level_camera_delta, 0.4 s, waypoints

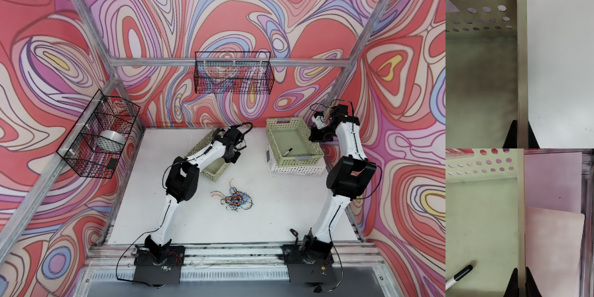R 457 701 629, -16 87 46, 99 14 8, 6. L 47 810 589, 16 91 39, 83 8 -54, 5. Camera 879, 0 78 63, 100 0 0

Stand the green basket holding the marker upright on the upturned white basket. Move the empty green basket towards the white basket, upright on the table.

R559515496507501500494 L493512513506495502495
